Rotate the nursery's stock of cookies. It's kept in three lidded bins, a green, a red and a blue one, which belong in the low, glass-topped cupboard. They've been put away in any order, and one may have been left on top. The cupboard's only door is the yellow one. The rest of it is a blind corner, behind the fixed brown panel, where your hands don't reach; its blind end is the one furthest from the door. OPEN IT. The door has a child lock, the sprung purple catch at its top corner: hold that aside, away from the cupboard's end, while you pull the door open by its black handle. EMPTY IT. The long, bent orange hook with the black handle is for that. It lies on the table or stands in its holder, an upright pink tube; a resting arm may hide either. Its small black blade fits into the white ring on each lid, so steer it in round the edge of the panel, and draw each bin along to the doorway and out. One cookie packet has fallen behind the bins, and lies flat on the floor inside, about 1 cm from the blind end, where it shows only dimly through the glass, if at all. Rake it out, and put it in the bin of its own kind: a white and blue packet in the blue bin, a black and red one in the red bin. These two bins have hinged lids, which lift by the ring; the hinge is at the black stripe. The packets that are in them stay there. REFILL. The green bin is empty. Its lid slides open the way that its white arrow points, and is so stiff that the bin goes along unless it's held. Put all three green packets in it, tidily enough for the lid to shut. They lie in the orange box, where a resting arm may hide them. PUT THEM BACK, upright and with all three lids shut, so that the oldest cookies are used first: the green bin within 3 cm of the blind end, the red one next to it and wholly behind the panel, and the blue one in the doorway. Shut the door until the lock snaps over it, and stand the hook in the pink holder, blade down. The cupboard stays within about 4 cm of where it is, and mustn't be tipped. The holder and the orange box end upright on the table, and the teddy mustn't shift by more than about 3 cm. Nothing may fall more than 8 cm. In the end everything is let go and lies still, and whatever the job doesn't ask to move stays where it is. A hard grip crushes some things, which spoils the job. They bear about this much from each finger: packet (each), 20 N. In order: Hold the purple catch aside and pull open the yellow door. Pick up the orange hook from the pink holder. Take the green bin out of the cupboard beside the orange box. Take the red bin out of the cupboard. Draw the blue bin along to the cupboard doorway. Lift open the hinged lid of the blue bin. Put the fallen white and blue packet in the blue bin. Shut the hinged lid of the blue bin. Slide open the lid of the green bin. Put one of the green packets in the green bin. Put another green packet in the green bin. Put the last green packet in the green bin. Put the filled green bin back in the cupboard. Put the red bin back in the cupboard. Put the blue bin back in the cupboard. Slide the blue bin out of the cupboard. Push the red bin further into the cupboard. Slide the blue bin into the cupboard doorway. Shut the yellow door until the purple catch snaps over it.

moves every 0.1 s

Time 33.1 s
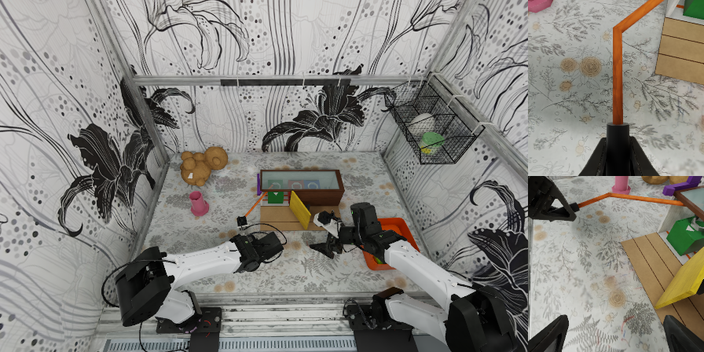C550 R541694344423557529536501593088 L483706340488582556597498523017

L507502508
L507502509
L507502509
L508502509
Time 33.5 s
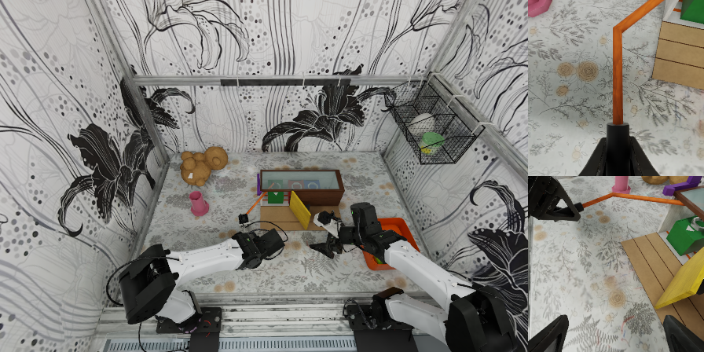C550 R541694344423557529536501593088 L484706342488582557597498523017

L507502507
L506502504
L505502502
L504502501
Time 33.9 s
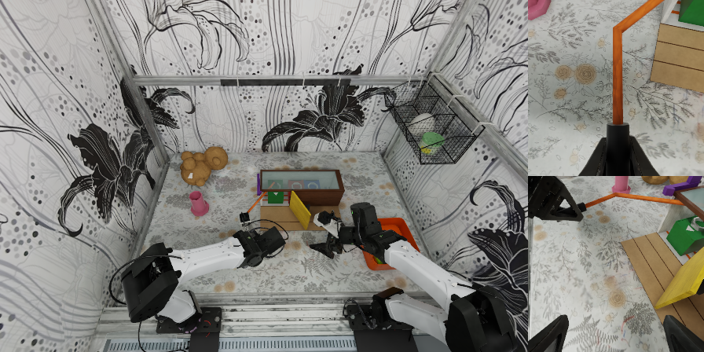C550 R541694344423557529536501593088 L484706343488581557597499523017

L504503501
L504503501
L504503501
L503502500
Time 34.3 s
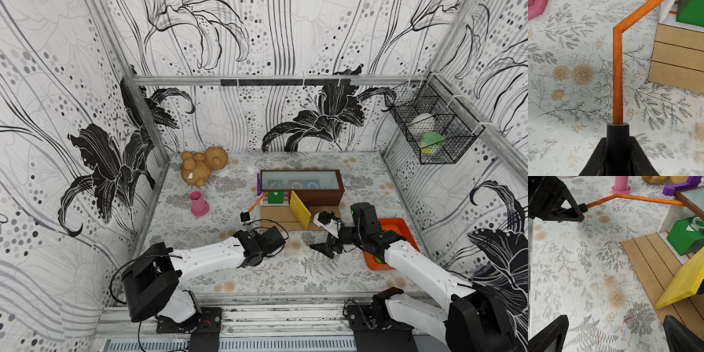C550 R541694344423557529536501593088 L485706344489581557598498522017

L502502499
L500502499
hold
L499501499
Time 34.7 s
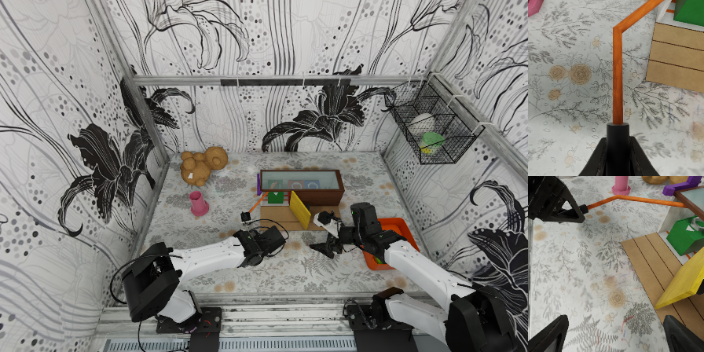C550 R541694344423557529536501593088 L486707344490582557598497521017

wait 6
L497501499500499501490
L496501500
L496503500
L497506500499499502490
L497509499498499504490
L497510499498499504490
